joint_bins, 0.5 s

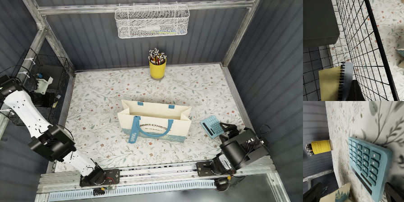R joints -70 73 20 -38 -62 -2, 186 -378 55, 83 31 -46, -44 -16 -89, 92. L joints 41 102 116 -89 31 51, 324 475 273, 49 -24 -84, -26 -96 12, 0. Camera -145 40 946, 53 -3 -85, -8 -100 -1

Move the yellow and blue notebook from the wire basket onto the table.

100 150 145 73 122 65 255 124 129 129 128 114 122 0
